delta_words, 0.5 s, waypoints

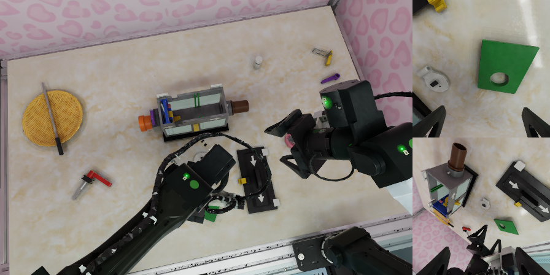R 157 556 144, -51 83 20, 51 49 -71, 75. L -22 691 53, 2 100 6, -22 6 -97, 87. Camera 767, 0 96 28, 100 0 0

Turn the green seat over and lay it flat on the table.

R up 1 near 1 tipaway 0 close 1 L right 2 down 12 near 24 tipnear 4 cw 7 open 1
